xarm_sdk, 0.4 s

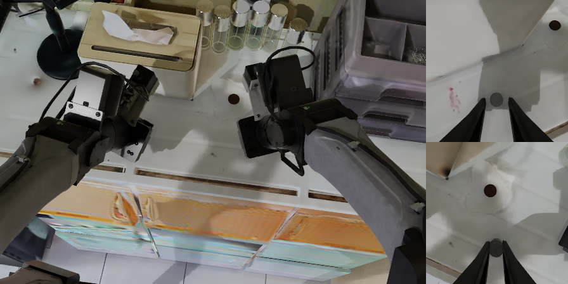R 328 -68 26, 36 17 -92, 42 -91 0, 22. L 311 151 18, 52 -22 -83, -38 -93 0, 40. Camera 2 12 706, 40 0 -92, 12 -99 6
right.set_servo_cartesian([327.9, -67.6, 26.1, -179.9, -23.1, 24.8])
right.set_gripper_position(204)
left.set_servo_cartesian([311.5, 150.7, 17.9, 179.7, -34.3, -22.1])
left.set_gripper_position(367)

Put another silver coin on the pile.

right.set_servo_cartesian([328.5, -67.4, 26.0, -179.9, -23.3, 24.8])
right.set_gripper_position(136)
left.set_servo_cartesian([312.0, 151.6, 12.3, 179.6, -34.3, -22.0])
left.set_gripper_position(366)
